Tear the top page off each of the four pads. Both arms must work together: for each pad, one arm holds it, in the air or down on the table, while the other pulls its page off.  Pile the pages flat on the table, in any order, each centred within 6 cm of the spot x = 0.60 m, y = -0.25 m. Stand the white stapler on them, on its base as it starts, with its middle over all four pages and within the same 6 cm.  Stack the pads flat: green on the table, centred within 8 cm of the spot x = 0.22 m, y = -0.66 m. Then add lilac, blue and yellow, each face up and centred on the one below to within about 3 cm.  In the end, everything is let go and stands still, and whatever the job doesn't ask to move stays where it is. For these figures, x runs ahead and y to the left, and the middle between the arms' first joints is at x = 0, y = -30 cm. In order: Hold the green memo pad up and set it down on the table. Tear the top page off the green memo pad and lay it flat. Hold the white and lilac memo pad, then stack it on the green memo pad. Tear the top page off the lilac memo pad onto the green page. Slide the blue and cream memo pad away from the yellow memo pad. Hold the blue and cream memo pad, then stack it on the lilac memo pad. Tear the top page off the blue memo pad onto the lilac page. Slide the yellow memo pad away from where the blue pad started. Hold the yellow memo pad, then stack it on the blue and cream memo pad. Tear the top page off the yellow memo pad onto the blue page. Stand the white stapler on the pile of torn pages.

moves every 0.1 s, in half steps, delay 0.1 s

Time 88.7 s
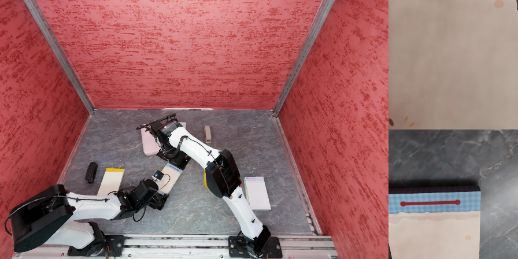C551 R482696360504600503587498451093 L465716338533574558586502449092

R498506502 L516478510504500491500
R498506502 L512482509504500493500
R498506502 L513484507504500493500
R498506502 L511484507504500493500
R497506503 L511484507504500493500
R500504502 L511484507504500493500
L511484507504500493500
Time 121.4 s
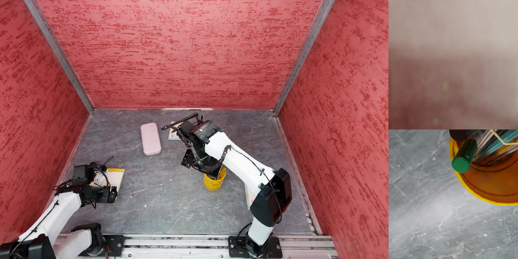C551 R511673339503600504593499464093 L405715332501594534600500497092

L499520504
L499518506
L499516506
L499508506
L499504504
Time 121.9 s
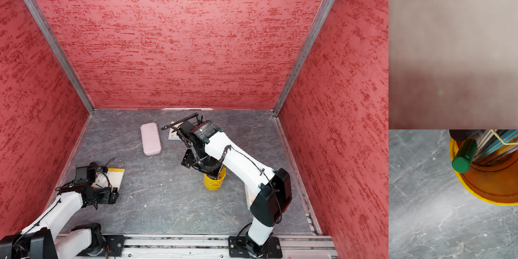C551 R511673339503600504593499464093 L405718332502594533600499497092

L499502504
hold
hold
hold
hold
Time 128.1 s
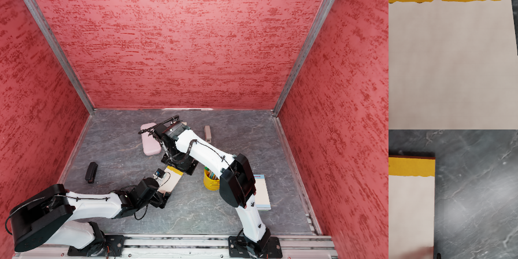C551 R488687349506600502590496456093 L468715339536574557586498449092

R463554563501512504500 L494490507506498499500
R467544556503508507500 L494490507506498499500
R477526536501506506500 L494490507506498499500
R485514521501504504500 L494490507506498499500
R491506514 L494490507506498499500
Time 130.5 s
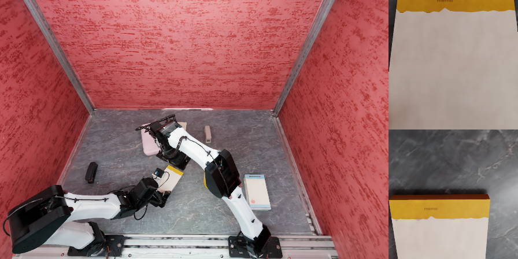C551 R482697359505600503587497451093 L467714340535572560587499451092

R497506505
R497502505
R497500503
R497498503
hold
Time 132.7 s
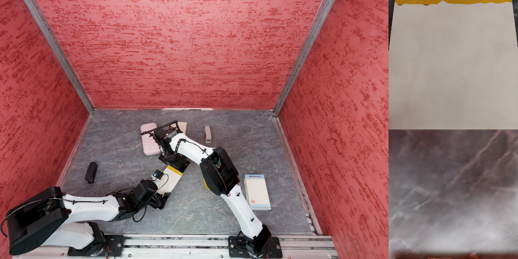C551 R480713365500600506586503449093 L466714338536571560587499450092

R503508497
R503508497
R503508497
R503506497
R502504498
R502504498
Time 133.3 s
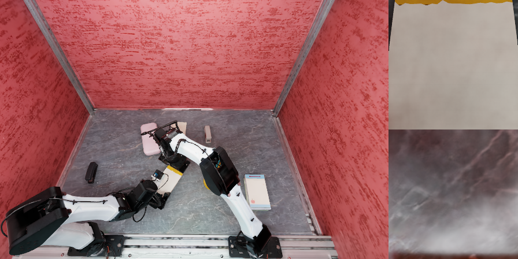C551 R480713365500600505587502450093 L466714338536571560587499450092

R502504498
R502504498
R502504498
R502504498
R502504498
R502504498
R503504497
R503504497
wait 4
R500500500 L498506498
R500502500 L497512495
R500506498498500498500 L497510497
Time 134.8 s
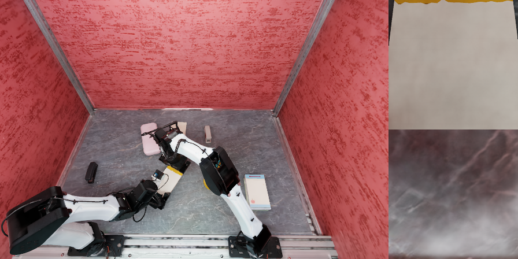C551 R481714365501600505587502451093 L467714339535571560587499450092

R500510498 L495508495
R503516497497500497500 L497504495
R503518497 L497504495
R503516497497500497500 L495506495
R503516497 L495506495
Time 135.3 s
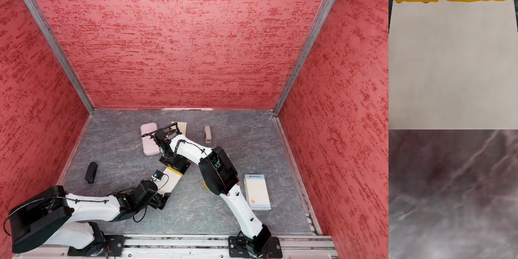C551 R481716364502600504587500451093 L467715339536571561587499450092

R500512498 L495506495
R500506500 L495506495
L495506495
L495506495
L495506495
L495504495
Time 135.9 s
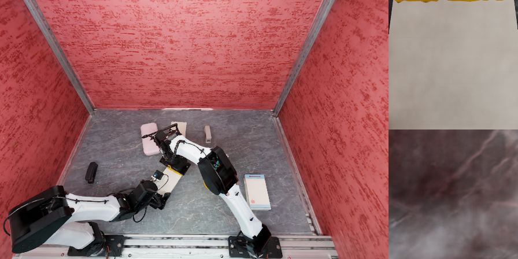C551 R482718364503600503587499451093 L466715338536571560587499450092

L498502498
hold
hold
hold
hold
R500498500500500498460 L500500500500500500489
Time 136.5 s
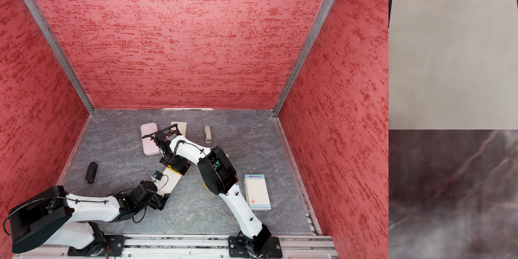C551 R482718364503600503587499451093 L466715338535572560587499450092

R500498500500500498460 L500500500500500500489
R500498500500500498460 L500500500500500500493
R500498500500500498460
R500498500500500498460
hold
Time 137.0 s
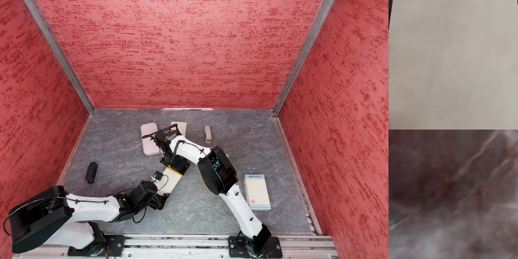C551 R482718364503600503587499451087 L466715338535572560587499450086

L498498500500500500506
L500496500
L498488502
L500482500
L498474500
L500466500
R505500503 L499462496
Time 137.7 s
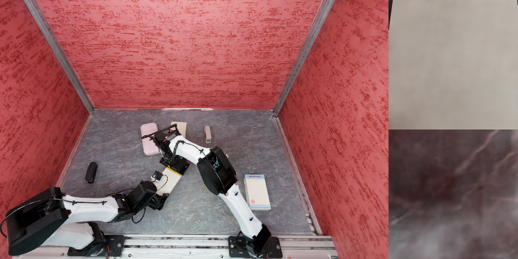C551 R481718364503600502587499451087 L465714337535572560587499450086

R505498503 L496462489
R504498501 L493472484
R504498501 L491478484
R504498501 L494486492
R504498501 L495490497
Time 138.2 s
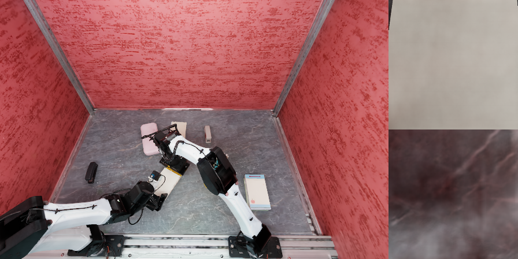C551 R481718364503600502587499451087 L465709335536571560586499449086

R503498503 L496494499
R504498501 L500492500
R504498501 L502488502
R504498501 L502488502
R504498501 L503488503
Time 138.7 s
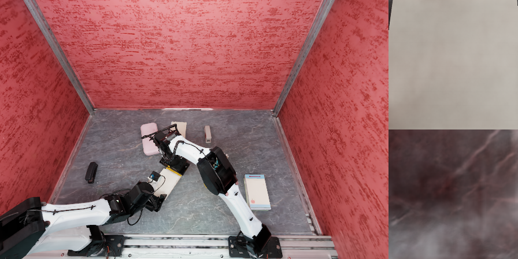C551 R481718364503600502587499451087 L464710334535572560587500450086

R504498501 L503488503
R504498501 L503488503
R504498501 L503488503
R504500501 L503488503
R504500501 L503488503
R504498501 L503488503
R504500501 L503490503
R504500501 L505492503
R504500501 L505492503
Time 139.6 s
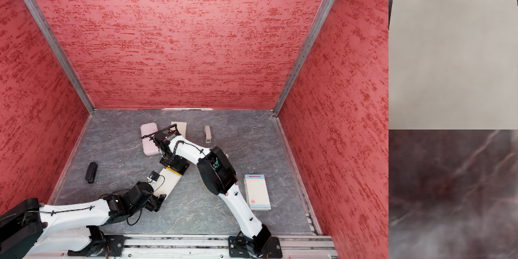C551 R481718364503600503587499451087 L463709334535572560587500450086

R504500501 L505492503
R504498501 L505492503
L505492503
R504500501 L505492503
R504500501 L507492504
R504500501 L505492503
R504500501 L505492503
L505494503
L505494503
L501492496
L498490491500500500500
L487486475498500502500
L476486462
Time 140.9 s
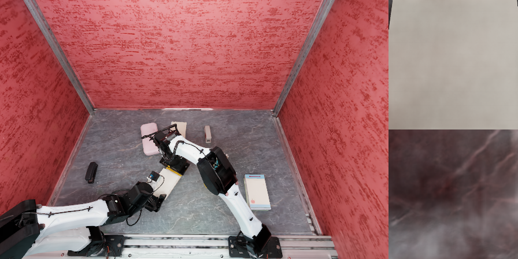C551 R481718364503600503587499451087 L463707333536571560586499450086

L452480458495500505500
L425482458492498508500
L398486479491498512500
L382494498488498516500
R504490501 L384506506485502519500
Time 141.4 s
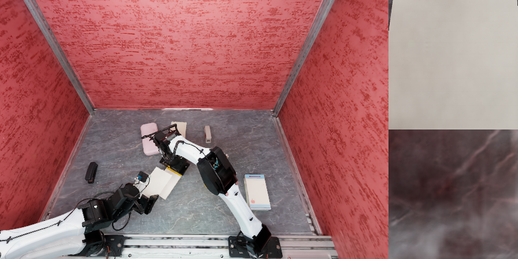C551 R481718364503600503587499451087 L451695331537567565589495455086

R504482501 L402508500485510519500
R506456499 L433506499487512513500
R508430500 L455496506490510508500
R510396500 L474494515495506503500
R498366500502498509490 L479494522498498502500
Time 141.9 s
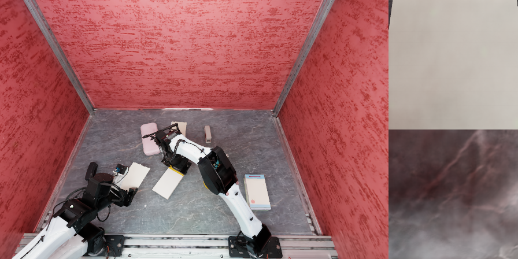C551 R485715365509600502586493449087 L432695335525572564593500464086

R495338493508494518490 L489496539500490500500
R501320486513492524490 L495492556502484498500
R510302482522490530490 L521486589507480495500
R513296487527490535490 L542480614510476494500
R532308485529486533490 L569476637514478493500
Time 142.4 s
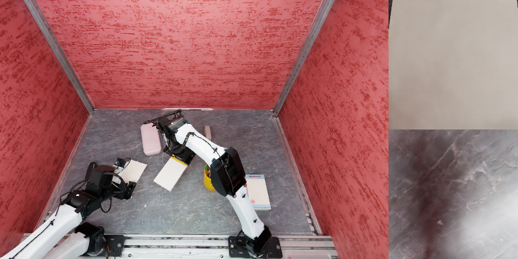C551 R489691365503599510587502451087 L431698342518577561596501471086

R553328483526482529490 L589470650518480492500
R585368478518476519490 L594466655521478490500
R606398477512472511490 L594466655521478490500
R621434472505466503490 L591474650516478491500
R623452473502462500490 L588484643512480494500
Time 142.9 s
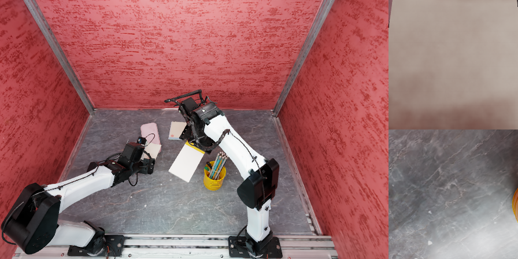C551 R509664364495597523589514457087 L449697369511576565598501481086

R622466470500458500490 L588492637509480496500
R617472471500456500490 L587498633507482497500
R617476473502454498490 L584506626502482498500
R614478475502452498490 L581514621498482502500
R614492479502452498490 L572530609495482503500
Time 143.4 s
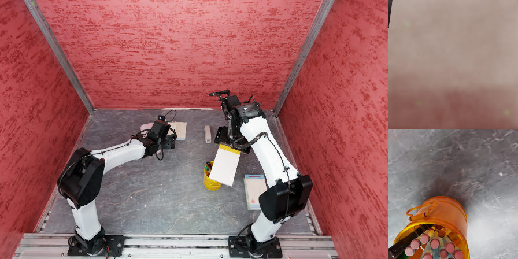C551 R547662359504598518596502471087 L471693402507570571600498492086

R611506482502452500490 L564546597493484505500
R595542487502454502490 L537574564490488506500
R580566498505454503490 L516596538490492508500
R548592513508458508490 L497608514490494508500
R526604531514464511490 L493602511492496506500
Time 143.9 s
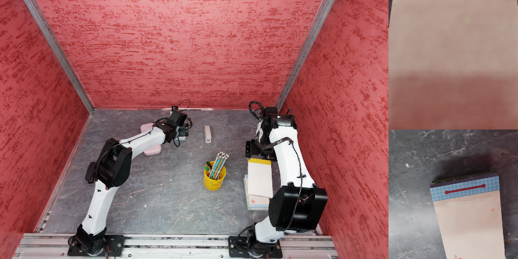C551 R574676350507600506599493487088 L481702416501571570600499499086

R507598543520472513490 L497582514
R499588549524478512490 L499568512
R491570555524484512490 L500556510
R487562557522488511490 L497554505
R481552555520490513490 L496548501
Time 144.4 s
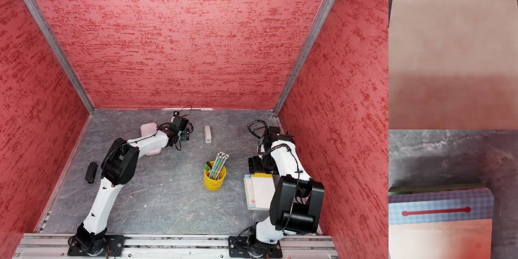C551 R579697348506600504600494497088 L482709418501571571600499499086

R478548550516492512490 L494546499
R477534546515494514490 L493546496495500503500
R478524542513496513490 L491546496495500505500
R477514540513496513490 L491546494493500505500
R475510535511496513490 L491548494493500505500
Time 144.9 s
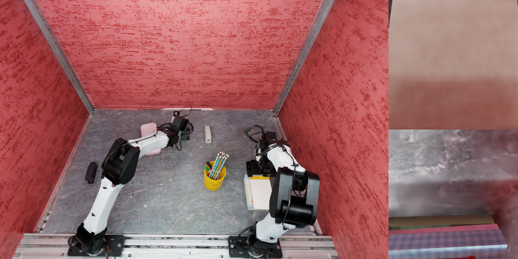C551 R579705350506600504600494498088 L482709419502570571600498499086

R474506533511496513490 L491548494493500505500
R474502531509496512490 L491548494493500505500
R475498529509496512490 L491548494493500505500
R475496529509496512490 L491548494493500505500
R475494529511496513490 L491542494493500505500
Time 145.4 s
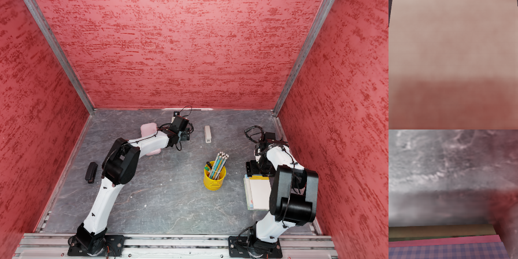C551 R579707351506600504600494498088 L482712418502571571600499499086

R475494529511496513490 L493528496
R475494529511496513490 L496508501
R473494529511496513490 L497496503
R473494529511496513490 L498496502
R476494525509496512490 L497496503
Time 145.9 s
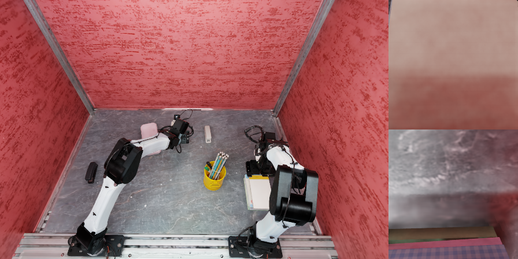C551 R579707352506600505600494498088 L481716417500572569600500499086

R478494524508496512490 L497496503
R479494522508496512490 L497496503
R479494522508496510490 L497496503
R479494522508496510490 L497496503
R479494522508496510490 L498496502
R481494522508498510490 L498496502
R481494522508498510490 L500496502
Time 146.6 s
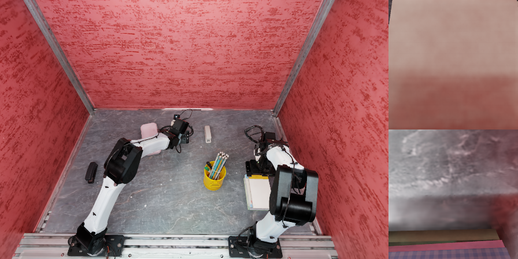C551 R579707352505600506600495499087 L481716418500572569600500499086

R481494522508498510490
R481494522508498510490 L500496500
R481494522508498510490 L500496500
R483494521508498510490 L500496500
R488494518506498508490 L500496500
R493492515505498503490 L500496500
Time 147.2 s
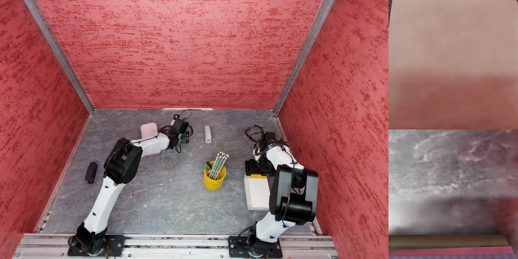C551 R577707353502600507600498499087 L481716418500572569600500499086

R495492511 L500496500
R497492512 L500496500
R495494511 L502494500
R495494511 L500494500
R496494509 L502494500
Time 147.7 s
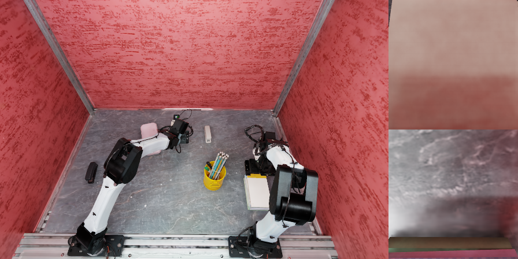C551 R577707353501600508600499499087 L481716418500572569600500500086

R498494510 L502494500
R498494510 L502494500
R498494510502500500514 L502494500500500500514
R498494510502500500507 L502494500500500500507
R498494510502500500507 L502494500500500500505
R497494505 L502494500
R497496505 L502494500
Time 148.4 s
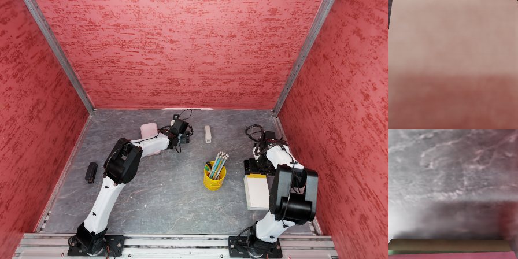C551 R577707354501600508600499499093 L481716418500572569600500500092

R497496503 L502494500
R497496503 L502494500
R498498502 L502494502
R497488503 L504482501
R497480503 L502470500
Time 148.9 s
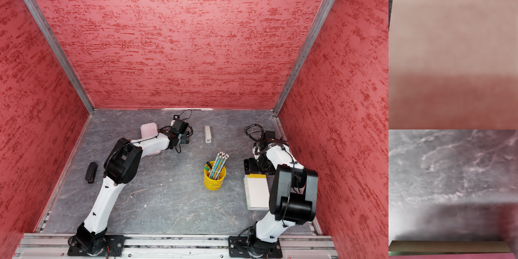C551 R577707354501600509600499499093 L480716417500573568600501500092

R496454507 L503438497
R496434507 L505404495
R493410513500498502500 L490366481507502495500
R491396514502498502500 L475336468510504494500
R473402539508498502477 L438356439510506494500
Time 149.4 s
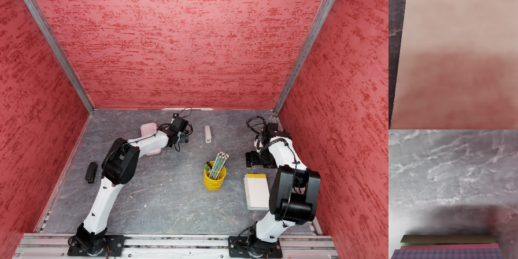C551 R577695359502599512600498499093 L479709415499574567600502499092

R458416558512498503477 L404402419505508497500
R438444584518498504487 L378452404502510500500
R432466601523498505500 L379472409502512498500
R417488604530500505500 L389468413505516497500
R405494610538500505500 L397454419510518494500
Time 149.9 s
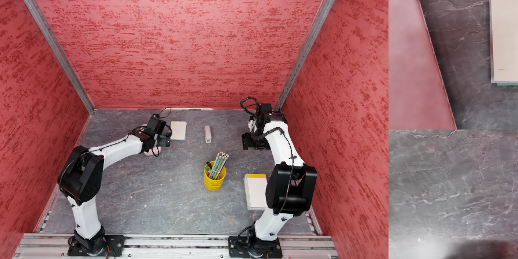C551 R567681375500597524600498504070 L456695396500575566600502497092

R390502604546502504500 L401448420514520493500
R384508603552502504500 L400452418512520494500
R387520591552506504500 L416464426509520496500
R392526586549506503500 L430472437507520497500
R405522583545508502500 L468486460504518499500
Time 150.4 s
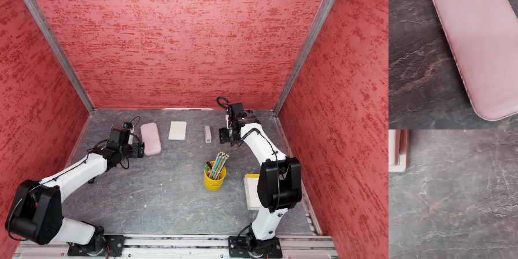C551 R543685389495589545599500511070 L431688379505573569600500493092

R414520581538510503500 L495498476500516500500
R433514569528512502500 L513504489500514500500
R448510558522512503500 L512504491500510500500
R473496545518510502500 L510504492500508500500
R490480537518510502500 L510502494500506500500
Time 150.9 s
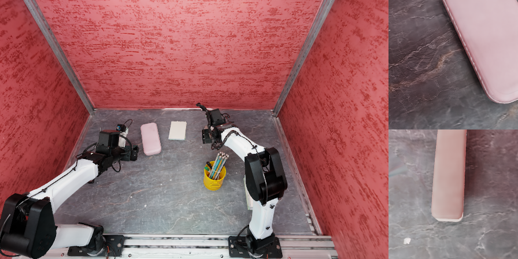C551 R525694398495583555599499510070 L428687376508572569599500489092

R499474531516508502500 L508502494
R502476525514508501500 L510502494
R501478523512506501500 L508502494
R501480521510506500500 L508502494
R499480520510504500500 L508502494
